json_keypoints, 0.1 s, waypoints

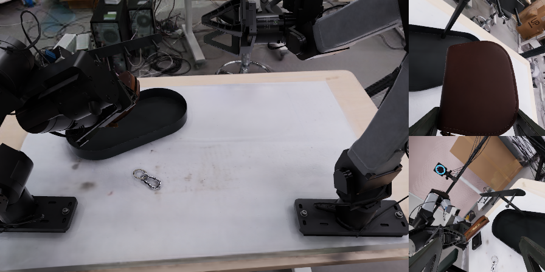R 275 -41 246, 2 100 -5, 65 -5 -76, 92. L 130 128 165, 75 -29 -59, 17 -78 60, 84. Camera -326 -36 550, 71 0 -71, 1 -100 1
{"right": {"points": [272.9, -161.2, 252.0, 238.7, -38.6, 288.3, 311.3, -44.2, 203.6]}, "left": {"points": [39.9, 163.2, 236.6, 138.6, 87.6, 196.3, 121.2, 169.0, 134.4]}}

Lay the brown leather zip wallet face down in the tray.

{"right": {"points": [270.3, -165.4, 259.1, 230.9, -40.5, 279.0, 326.8, -51.5, 221.8]}, "left": {"points": [40.5, 166.0, 232.3, 137.5, 110.6, 171.5, 117.7, 183.1, 132.6]}}
